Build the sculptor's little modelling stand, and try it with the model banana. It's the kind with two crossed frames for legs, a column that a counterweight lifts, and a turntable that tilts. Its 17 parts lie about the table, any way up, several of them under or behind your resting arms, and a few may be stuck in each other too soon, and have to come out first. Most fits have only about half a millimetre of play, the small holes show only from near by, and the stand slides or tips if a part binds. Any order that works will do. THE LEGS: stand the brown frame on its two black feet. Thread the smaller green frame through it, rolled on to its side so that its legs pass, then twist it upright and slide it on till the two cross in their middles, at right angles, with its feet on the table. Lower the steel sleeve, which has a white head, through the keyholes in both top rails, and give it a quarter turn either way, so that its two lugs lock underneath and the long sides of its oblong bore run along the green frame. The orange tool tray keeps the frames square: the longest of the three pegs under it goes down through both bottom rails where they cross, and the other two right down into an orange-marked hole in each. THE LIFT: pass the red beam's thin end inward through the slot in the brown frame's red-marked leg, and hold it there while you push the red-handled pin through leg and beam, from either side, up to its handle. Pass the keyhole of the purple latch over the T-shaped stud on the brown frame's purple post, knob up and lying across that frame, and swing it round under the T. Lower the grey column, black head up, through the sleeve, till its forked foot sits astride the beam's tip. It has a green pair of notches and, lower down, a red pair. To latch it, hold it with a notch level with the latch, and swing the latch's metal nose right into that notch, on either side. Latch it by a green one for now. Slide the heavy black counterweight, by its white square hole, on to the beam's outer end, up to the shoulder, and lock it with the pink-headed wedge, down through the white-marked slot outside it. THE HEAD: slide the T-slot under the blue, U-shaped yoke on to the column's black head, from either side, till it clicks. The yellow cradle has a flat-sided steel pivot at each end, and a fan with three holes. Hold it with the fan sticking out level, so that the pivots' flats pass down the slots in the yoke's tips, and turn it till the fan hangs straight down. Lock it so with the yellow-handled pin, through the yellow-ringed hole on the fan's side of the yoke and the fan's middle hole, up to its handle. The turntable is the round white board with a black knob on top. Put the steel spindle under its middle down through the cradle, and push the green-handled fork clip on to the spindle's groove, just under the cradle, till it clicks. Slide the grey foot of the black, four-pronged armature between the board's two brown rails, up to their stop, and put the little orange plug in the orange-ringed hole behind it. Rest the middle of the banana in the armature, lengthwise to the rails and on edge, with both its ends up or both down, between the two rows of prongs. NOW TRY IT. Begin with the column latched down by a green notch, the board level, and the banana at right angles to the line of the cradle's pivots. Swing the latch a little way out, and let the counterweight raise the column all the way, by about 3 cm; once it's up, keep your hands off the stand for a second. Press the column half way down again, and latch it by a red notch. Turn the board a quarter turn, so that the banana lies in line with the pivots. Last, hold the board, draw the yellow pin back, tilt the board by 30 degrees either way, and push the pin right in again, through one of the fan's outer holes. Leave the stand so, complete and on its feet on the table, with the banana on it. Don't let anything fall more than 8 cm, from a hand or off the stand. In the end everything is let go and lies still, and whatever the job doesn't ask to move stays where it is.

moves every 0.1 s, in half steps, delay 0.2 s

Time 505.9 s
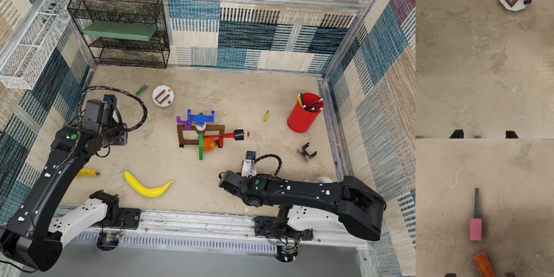C560 R541726339508577563599499489034 L432683360503578563600500495030

R482526526501498508500
R486522521499498508500
R485516517499498510500
R485514515499498510500
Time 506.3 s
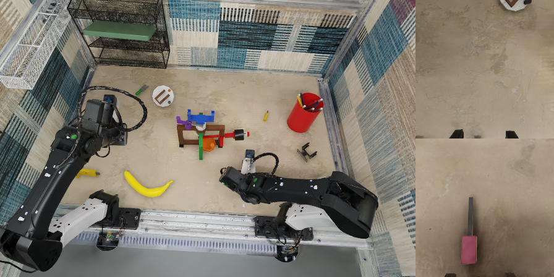C560 R541730343509577564599498489034 L432683360503578563600500495030

R485514513497498508500
R487516511497498508500
R489516511497498508500
R489514511497498508500
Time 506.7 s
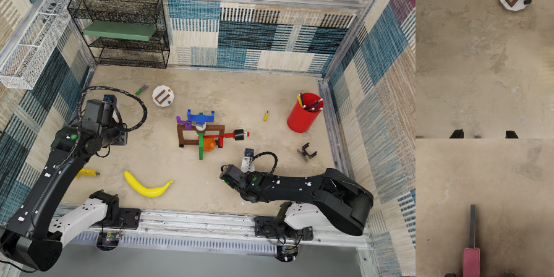C560 R541732345508576564599499489034 L432683360503578563600500495030

R491510507496498506500
R488506503497498508500
R490504501496498506500
R492504499496498506500
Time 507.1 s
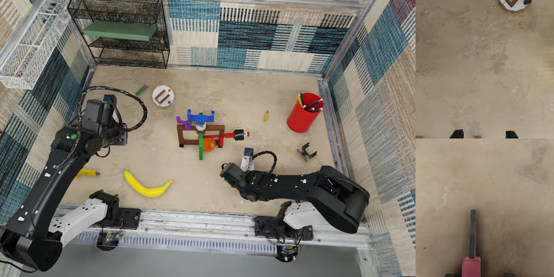C560 R540734346508576564599499489034 L432683360503578563600500495030

R492504499496498506500
R492504499496498506500
R494504498496500504500
R496502500
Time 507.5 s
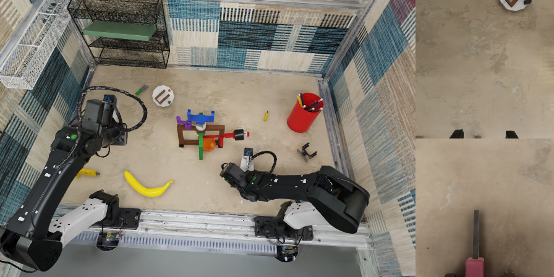C560 R540734347507576564599500490034 L432683360503578563600500495030

hold
hold
R498500500500500502466
R498498502500500502466
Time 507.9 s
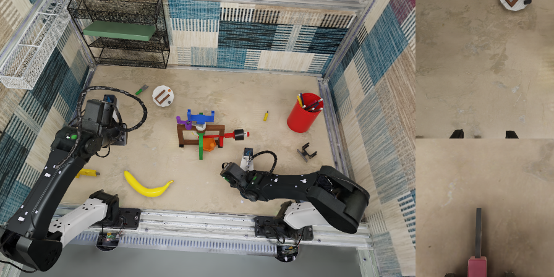C560 R540735346505577563599501490034 L432683360503578563600500495030

R498498502500500500487
R500498500500500500489
R500498500500500500489
R500498500500500500489
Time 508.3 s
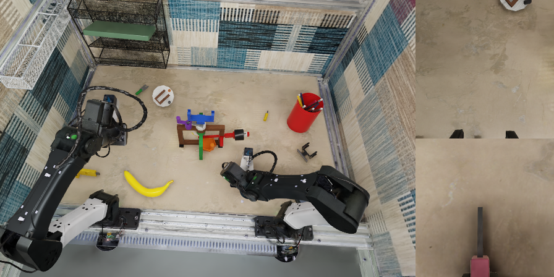C560 R539735346505578563599502490011 L432683360503578563600500495030

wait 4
R500492500 L522478502500502498500
R500484500 L543456505502506494500
R500476500 L561436505503510492500
R498478502 L543444507504504494500
R498474500 L543458507500502494500
